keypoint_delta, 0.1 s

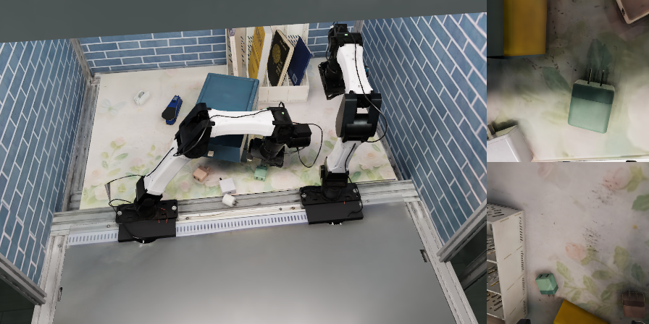R 285 909 1013, -3 96 27, 14 27 -95, 60. L 59 1042 811, -21 94 28, 96 26 -13, 71. Camera 1150, 0 79 61, 100 0 0

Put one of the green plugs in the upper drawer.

R501490493502491516501503510 L511527527502506453505512475
